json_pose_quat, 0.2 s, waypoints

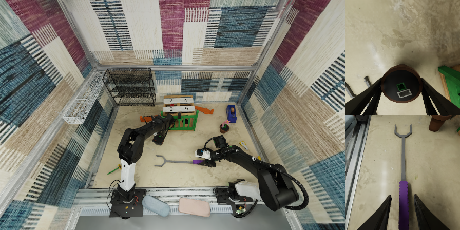R 186 -132 54, 4 69 -72, 100 -7 -2, 46. L 346 142 51, 10 23 -97, 92 -38 0, 72. Camera -124 30 897, 64 1 -77, -1 -100 -2
{"right": {"position": [0.186, -0.132, 0.054], "rotation": [0.260, -0.682, -0.629, -0.267], "gripper": 0.046}, "left": {"position": [0.346, 0.142, 0.051], "rotation": [0.069, -0.825, -0.551, -0.106], "gripper": 0.072}}

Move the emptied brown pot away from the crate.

{"right": {"rotation": [0.261, -0.682, -0.628, -0.267]}, "left": {"position": [0.345, 0.145, 0.051], "rotation": [0.079, -0.825, -0.550, -0.106], "gripper": 0.031}}
